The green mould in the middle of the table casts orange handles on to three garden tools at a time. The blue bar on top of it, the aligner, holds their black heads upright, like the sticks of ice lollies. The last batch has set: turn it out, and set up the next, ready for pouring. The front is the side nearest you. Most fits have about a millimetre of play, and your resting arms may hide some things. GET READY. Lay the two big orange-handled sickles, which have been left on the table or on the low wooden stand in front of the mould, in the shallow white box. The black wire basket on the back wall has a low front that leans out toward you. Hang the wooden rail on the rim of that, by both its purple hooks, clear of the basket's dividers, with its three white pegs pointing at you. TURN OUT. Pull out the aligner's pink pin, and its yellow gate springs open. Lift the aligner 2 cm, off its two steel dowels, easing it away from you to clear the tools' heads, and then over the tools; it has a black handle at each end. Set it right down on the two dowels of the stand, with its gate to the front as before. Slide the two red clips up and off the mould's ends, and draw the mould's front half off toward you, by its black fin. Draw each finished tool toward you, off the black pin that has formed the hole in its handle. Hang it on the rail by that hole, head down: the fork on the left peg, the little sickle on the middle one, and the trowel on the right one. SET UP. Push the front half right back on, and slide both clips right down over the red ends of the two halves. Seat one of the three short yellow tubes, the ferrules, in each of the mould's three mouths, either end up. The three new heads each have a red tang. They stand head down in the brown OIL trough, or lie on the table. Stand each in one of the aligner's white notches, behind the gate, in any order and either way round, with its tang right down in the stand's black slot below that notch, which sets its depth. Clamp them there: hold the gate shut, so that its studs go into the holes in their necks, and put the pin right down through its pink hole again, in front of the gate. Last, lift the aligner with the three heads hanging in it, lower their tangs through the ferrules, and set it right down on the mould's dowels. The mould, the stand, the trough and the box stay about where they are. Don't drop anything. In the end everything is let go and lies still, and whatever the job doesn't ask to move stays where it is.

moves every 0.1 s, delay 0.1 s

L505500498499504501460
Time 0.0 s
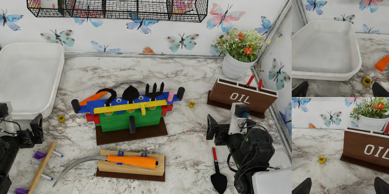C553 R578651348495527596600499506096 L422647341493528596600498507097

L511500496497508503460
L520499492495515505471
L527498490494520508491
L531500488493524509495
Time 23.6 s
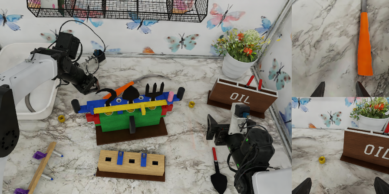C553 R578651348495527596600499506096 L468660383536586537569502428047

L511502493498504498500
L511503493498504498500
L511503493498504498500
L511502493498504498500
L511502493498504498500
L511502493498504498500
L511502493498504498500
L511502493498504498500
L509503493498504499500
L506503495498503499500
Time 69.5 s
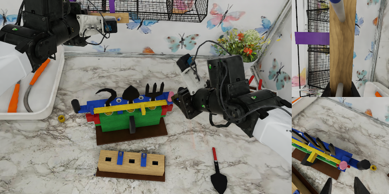C553 R535625347458569559582501558035 L472592388526535590505592462026

R502507501497501498500 L497517513496499504490
R502507501497501498500 L496518513496499503490
R502507501497501498500 L495519512496498502490
R501507501497501498500 L495518511496498502490
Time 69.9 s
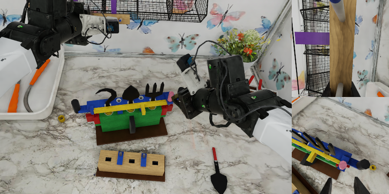C553 R535625347458569559582500557035 L473594391526536589502592462026

R501507501497501498500 L495517511496499501490
R502507501497501498500 L495516511497499501490
R502507501497501498500 L495515509497499501490
R502507501497501498500 L496515506497499501490
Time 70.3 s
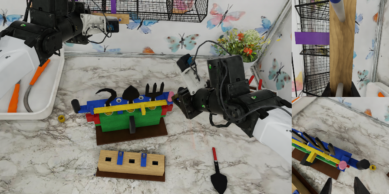C553 R535625347458569559582500557035 L472595394525537590502592461026

R501507501497501498500 L497512504497499501490
R502507501497501498500 L497511504497499501490
R502507501497501498500 L497511503497499501490
R502507501497501498500 L497512503497499501490
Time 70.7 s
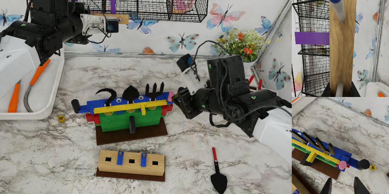C553 R535625347458569559582500557035 L472595394525537590502592462026

R501507501497500498500 L497514503496499501490
R501507501497500498500 L497514503496499501490
R501506501497501498500 L497514503496499501490
R501505501 L497514503496499501490
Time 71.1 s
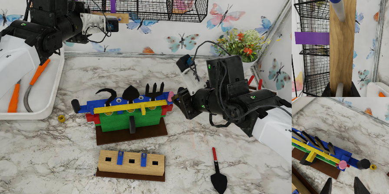C553 R535625347459570559582500557035 L472595394525537590502592462026

R501504501 L497515503496499501490
R501504501 L497513502497499501490
R501504501 L497511502497499501490
R501504501 L497510501
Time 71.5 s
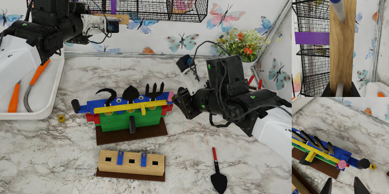C553 R536625347459570559582500557035 L472596395525538589501592461026

R501504501 L497510501
R501504501 L497510501
R501504501 L497510501
R501503501 L497509501
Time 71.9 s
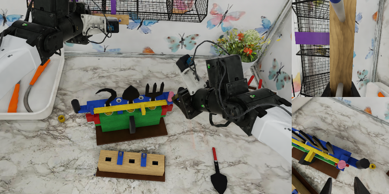C553 R536626347460571558582500557035 L472596395525538589501592461026

L497509501
L498508501
L498507501
L499507501
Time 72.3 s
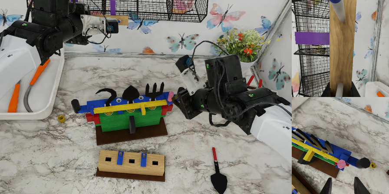C553 R536627347460572558582500557035 L471597395524539589501592460026

L499506501
L499506501
L499506501
L499506501
L497508504499501499490
L495509507499502498490
L496511510
L500512511
L504510512500502498490
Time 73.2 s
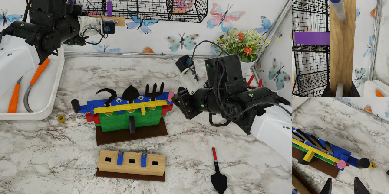C553 R536627347460572558582500557035 L469600397523541588501591458026

L506506512502503498490
L506503510507502498490
L504503506510502498490
L504506503513502498490
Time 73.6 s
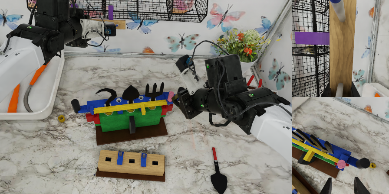C553 R536627347460572558582500557035 L469605400524540588501591458026

L503505501514502499490
L503498497511501498490
L502499496511501499490
L501501496511500499490
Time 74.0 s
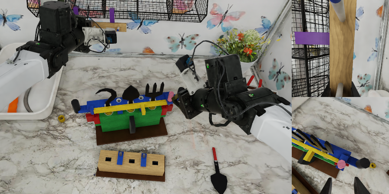C553 R536627347460572558582500557035 L470608402525529592502595470026

L501502496511500500490
L501502497513500500490
L502504498515500500490
L502505498515500500490
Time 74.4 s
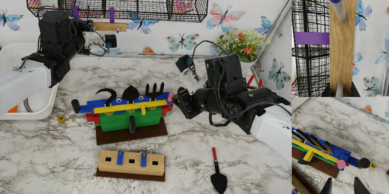C553 R536627347460572558582500557035 L470608403525516595502599483026

L503506498510500500490
L503508498505500500490
L503508498
L502508498
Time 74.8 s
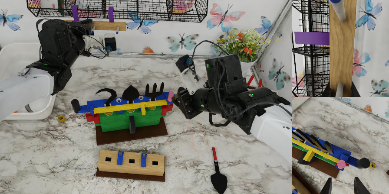C553 R536627347460572558582500557035 L469608403525505597502600494026

L502509498
L502509498
L503509498
L503509498
L503509498
L502509498
L502509498
L502509498
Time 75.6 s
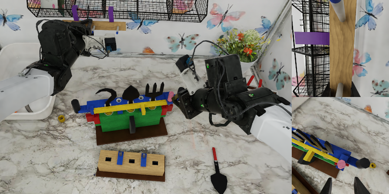C553 R536627347460572558582500557035 L469607403525504597502600495026

L502509498
L502509498
L502509498
L502509498
L502509498
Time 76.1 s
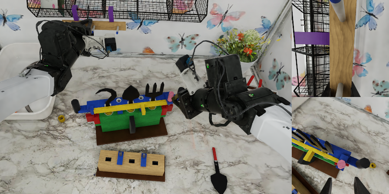C553 R536627347460572558582500557035 L469607403525503597503600496026

L502510498
L502510498
L502506498493500501490
L502502497489500501490
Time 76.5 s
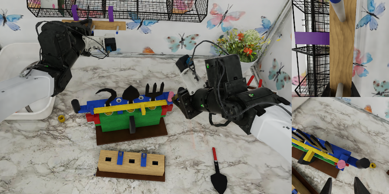C553 R536627347460572558582500557035 L469607403525502597503600497026

L502497496484500501490
L502491494480501500490
L502483492479501500490
L502478489480501499490
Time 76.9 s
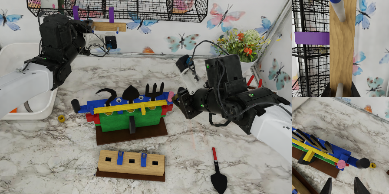C553 R536627347460572558582500557035 L469609404525516596501599483026

L502475487482501498490
L500477483484500498490
L500482482487500498490
L500485482491500498490
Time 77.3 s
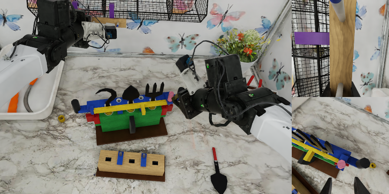C553 R536627347460572558582500557035 L469604402524532592500595467026

L501485482493500497490
L502480482496500497490
L502473482498501497490
L502474483498501497490
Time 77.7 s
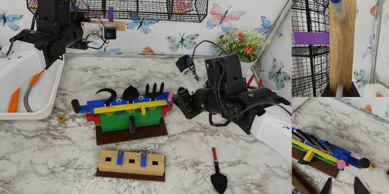C553 R536627347460572558582500557035 L469606400523539589500592460026

L502475483499501497490
L503476484499501497490
L503478485
L503478486
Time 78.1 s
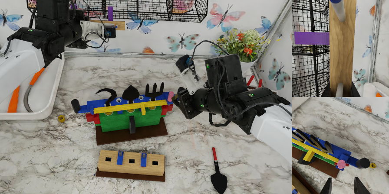C553 R536627347460572558582500557035 L469605399523540589500591459026

L503478486
L503478486
L503478486
L503479486
L503480487
L504484492
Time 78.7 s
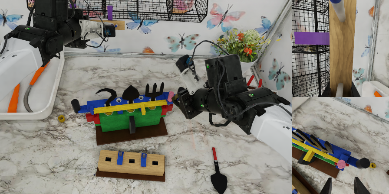C553 R536627347460572558582500557035 L469603397523541588501590457026

L502488498502501498490
L501490501503501498490
L501488501504501498490
L501487502504501498490
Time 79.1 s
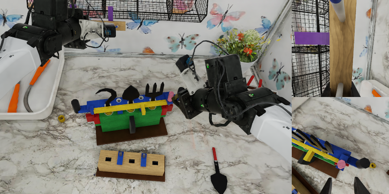C553 R536627347460572558582500557035 L469602395523543587501590456026

L501488502504501498490
L501488502504501498490
L502488502504501498490
L501487502504501498490
L501487502504501498490
L501487502504501498490
L501487502504501498490
L501487502504501498490
L501487502504501498490
L501489502504501499490
L500491501503500499490
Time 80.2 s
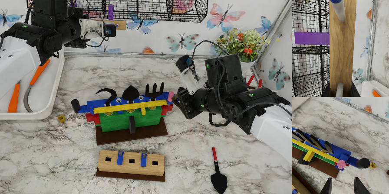C553 R536627347460572558582500557035 L470602395524542587501590456026

L500492501503500499490
L500492501503500499490
L499493504
L499493507501501499490
L499496510
L501504513
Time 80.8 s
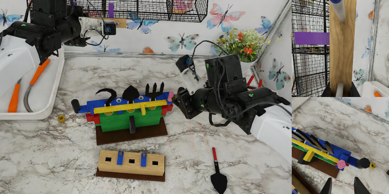C553 R536627347460572558582500557035 L470598395526540588502591458026

L500522516
L499534518497500502490
L498537517500499502490
L497534514505499502490
